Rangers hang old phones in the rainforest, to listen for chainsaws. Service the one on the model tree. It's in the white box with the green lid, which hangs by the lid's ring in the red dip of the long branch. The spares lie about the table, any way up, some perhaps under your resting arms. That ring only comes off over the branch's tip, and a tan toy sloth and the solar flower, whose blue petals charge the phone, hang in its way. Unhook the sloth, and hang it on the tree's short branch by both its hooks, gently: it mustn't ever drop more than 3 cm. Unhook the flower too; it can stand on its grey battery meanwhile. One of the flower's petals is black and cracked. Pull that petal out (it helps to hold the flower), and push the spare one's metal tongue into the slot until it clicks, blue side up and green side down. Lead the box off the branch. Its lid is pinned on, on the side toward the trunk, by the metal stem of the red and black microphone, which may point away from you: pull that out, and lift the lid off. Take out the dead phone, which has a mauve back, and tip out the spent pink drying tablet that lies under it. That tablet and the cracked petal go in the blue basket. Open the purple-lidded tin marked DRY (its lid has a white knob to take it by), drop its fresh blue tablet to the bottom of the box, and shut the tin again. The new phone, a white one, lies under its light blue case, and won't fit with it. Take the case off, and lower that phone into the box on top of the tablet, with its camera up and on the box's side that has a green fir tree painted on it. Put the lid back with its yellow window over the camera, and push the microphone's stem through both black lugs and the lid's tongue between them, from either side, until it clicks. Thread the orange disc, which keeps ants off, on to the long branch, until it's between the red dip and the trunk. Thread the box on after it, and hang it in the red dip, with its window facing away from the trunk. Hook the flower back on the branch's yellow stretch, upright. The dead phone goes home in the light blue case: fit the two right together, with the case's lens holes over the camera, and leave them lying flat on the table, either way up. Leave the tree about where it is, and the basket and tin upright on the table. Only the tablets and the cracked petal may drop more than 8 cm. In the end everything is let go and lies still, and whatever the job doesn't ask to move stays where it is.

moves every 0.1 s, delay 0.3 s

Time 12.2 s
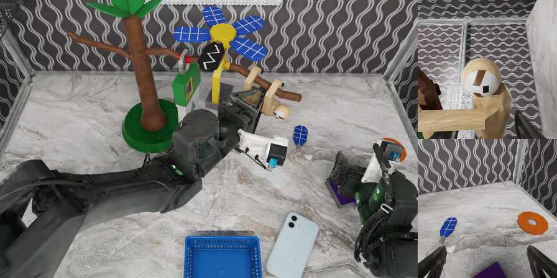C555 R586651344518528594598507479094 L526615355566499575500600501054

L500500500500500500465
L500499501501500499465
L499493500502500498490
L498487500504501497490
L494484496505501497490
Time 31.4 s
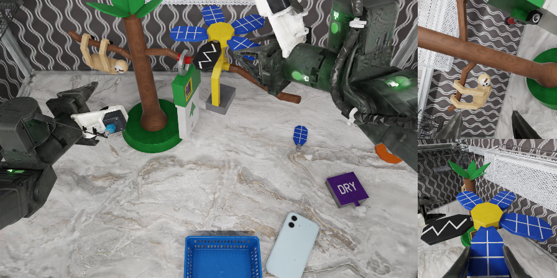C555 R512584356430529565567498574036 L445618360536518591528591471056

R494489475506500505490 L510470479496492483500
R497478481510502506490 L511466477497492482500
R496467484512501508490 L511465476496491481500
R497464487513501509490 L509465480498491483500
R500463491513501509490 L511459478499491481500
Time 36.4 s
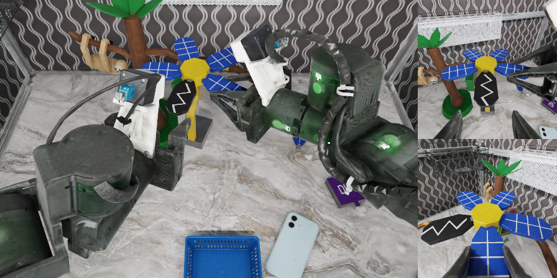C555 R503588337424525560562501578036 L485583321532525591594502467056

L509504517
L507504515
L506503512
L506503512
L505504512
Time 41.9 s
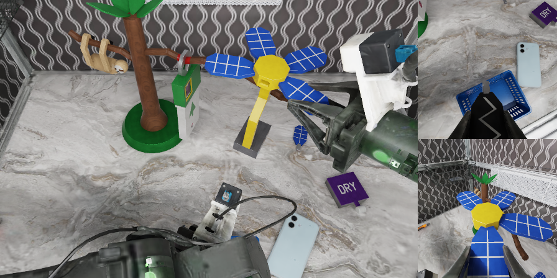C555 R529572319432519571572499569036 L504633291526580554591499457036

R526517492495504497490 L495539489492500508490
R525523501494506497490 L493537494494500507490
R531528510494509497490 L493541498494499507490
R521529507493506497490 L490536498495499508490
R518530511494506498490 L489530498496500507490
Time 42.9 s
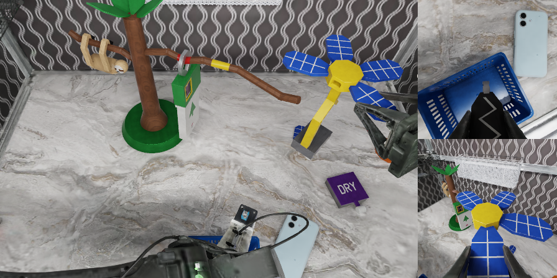C555 R554579323454523586588500547036 L511652287524588541590495456036

R528523528500514500490 L481515498498500508490
R522521522499511500490 L481515498499500509490
R521521523498511500490 L480515498499499509490
R523520525500512500490 L482513499499499508490
R527523530500514500490 L485509500499499507490
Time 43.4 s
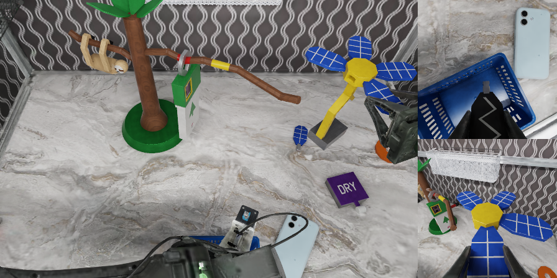C555 R563586332468524591594500533036 L511654287524588540590495456036

R522521522499512500490 L490505500500500505490
R521521523499512500490 L494502500
R521519525501513500490 L497501500
R524522531501514500490
R519520524500511500490
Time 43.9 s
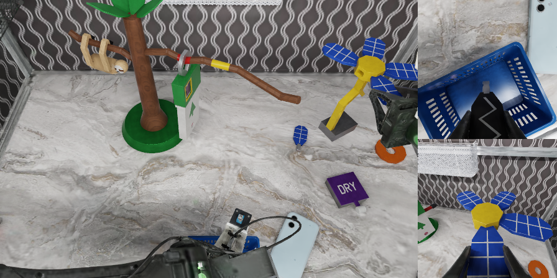C555 R571593341482526595598500519036 L507658287519590538590500457036

R518521524500512500490
R519519525502513499490
R520521531502514499490
R516519524501511499490
R514520524501511500490
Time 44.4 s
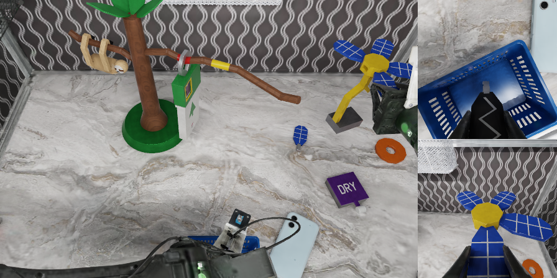C555 R578600352495526596600501505036 L506658287517590539590501456036

R512517525502511500490
R513518532503513500490
R509514524502510500490
R510509525503510499490
R512500528505511499490
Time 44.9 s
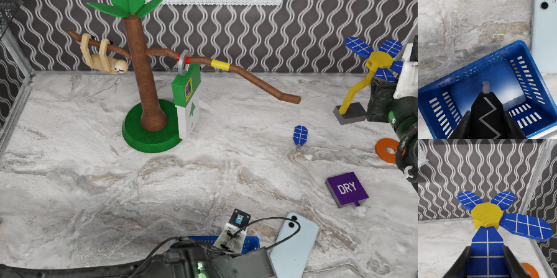C555 R585609363510527596599500489036 L506658287517590539590502456036

R514499536507513499490
R510497528506510499490
R510503526504511499490
R511505527504512499490
R512507533504513499490
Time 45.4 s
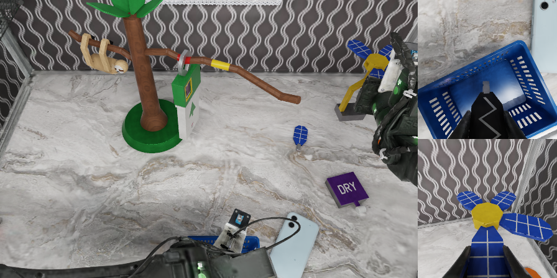C555 R590619375523529593597500476036 L506658287517590539590502456036

R509505525503510499490
R507508517502508499490
R505507511503507499490
R503505511503506499490
R501507508503504499490
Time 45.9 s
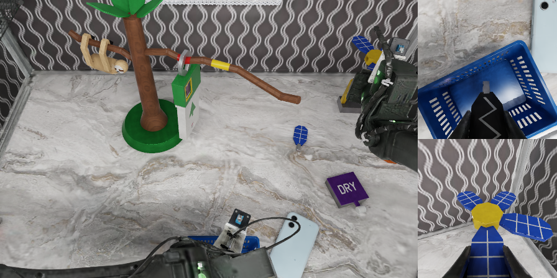C555 R595626386535528590593499464036 L506658287517590539590502456036

R498506504502502500490
R498504502
R497502501
R497506500
R497511499
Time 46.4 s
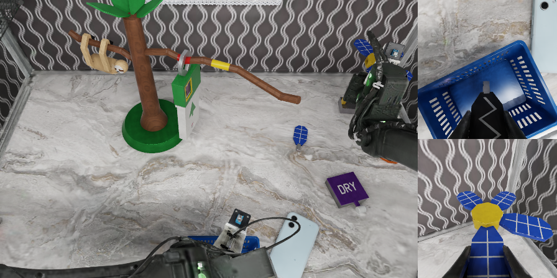C555 R597630389539526588591500460036 L506658287517590539590502456036

R497515499
R497517498
R497516496497501499490
R497514495497501499490
R497512495497501499490
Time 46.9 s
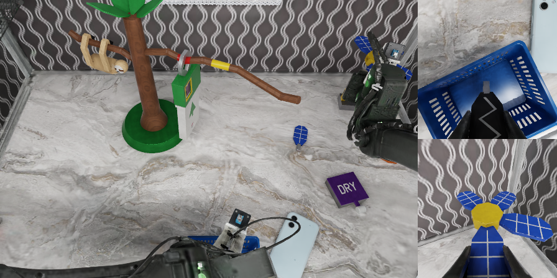C555 R597630390539523589591501460036 L507658287517590539590501456036

R496511496
R496512496497501499490
R496512496497501499490
R496512496497500499490
R498509497
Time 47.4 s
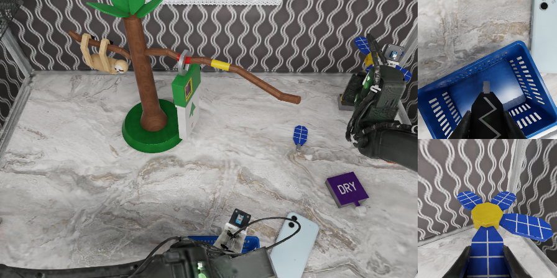C555 R597631390540523589591501459036 L507658287518590539590501456036

R500504498
hold
hold
hold
hold
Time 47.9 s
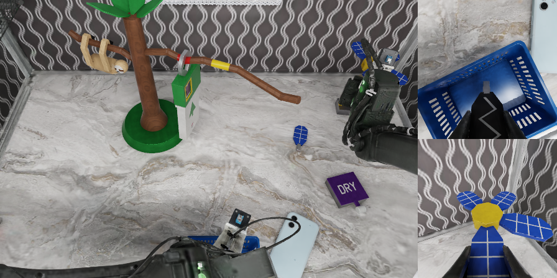C555 R596634389540524588591500459036 L507658287518590539590501456036

hold
R501501499499500500525 L500500500500500500525
R501501499499500500525 L500500500500500500525
R501501499499500500522 L500500500500500500522
R500507498496500500500
R500509498495500500500
R500509498495500500500
R493506485495499500500
R487501472496499500500
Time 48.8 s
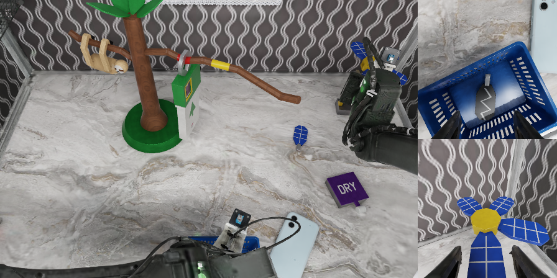C555 R596632389541521589591501458059 L507658287518590539590501456059

R487498471
R481492470498499501500 L499485497
R479492470498500502500 L497471494
R482500472496500502500 L497468495
R478513476492499504500 L499462496
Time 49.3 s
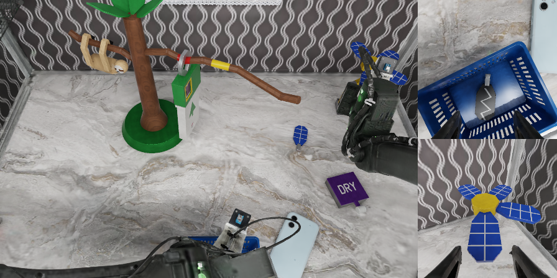C555 R593633382540525588591499459059 L507658287517590539590501456059

R476524481488498505500 L498462496500499497500
R472534481485498506500 L497464495
R469539481483497507500 L497467495
R470539480482497507500 L497470495
R473538481482498507500 L497473496
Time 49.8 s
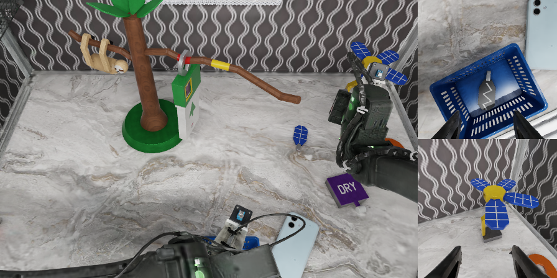C555 R584633374537531588593498462059 L506650286516591539590503456059

R472538481482498507500 L497478497
R471537483483498508500 L499481498
R472534486484498507500 L499484498501498497500
R479527491487499506500 L500484499501498497500
R482527492488499505500 L501484499501499497500
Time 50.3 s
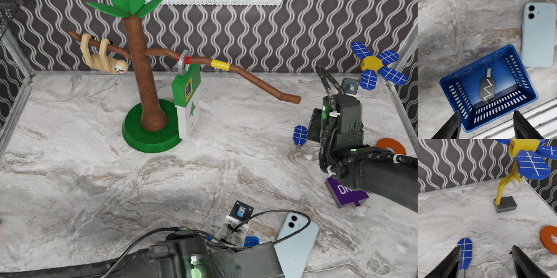C555 R572646368529550581595497468059 L505645285516591538590503456059

R484526492488498505500 L501484500501499496500
R483525492489498505500 L502486500501499496500
R483523493490498505500 L501491500
R486519494492498504500 L501497500
R488518495492499504500
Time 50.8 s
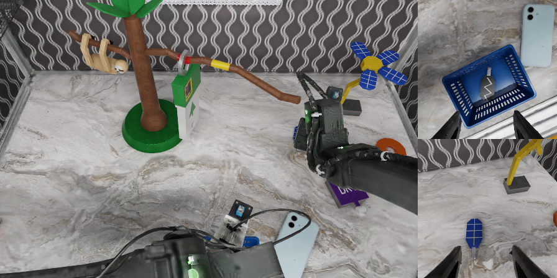C555 R566653365525561575595498470059 L505643285517591538590502456059

R489517496493499503500
R488516496493499503500
R488517496493498503500
R489516496493499503500
R492514497494499502500
